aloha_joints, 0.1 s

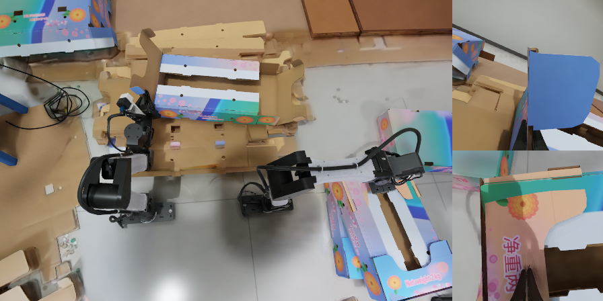R joints -87 79 68 -46 1 1, 19 -584 198, 2 -55 -84, -100 -3 0, 0. L joints -7 84 19 74 -2 -24, 388 192 232, 98 -7 16, -13 -90 41, 3. Camera -151 -29 1017, 36 -6 -93, -8 -100 3
[-0.115, 1.470, 0.326, 1.299, -0.036, -0.423, 0.03, -1.516, 1.379, 1.188, -0.804, 0.013, 0.023, 0.00]

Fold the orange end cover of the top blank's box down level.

[-0.115, 1.470, 0.326, 1.299, -0.036, -0.423, 0.00, -1.529, 1.391, 1.287, -0.900, 0.000, 0.045, 0.16]
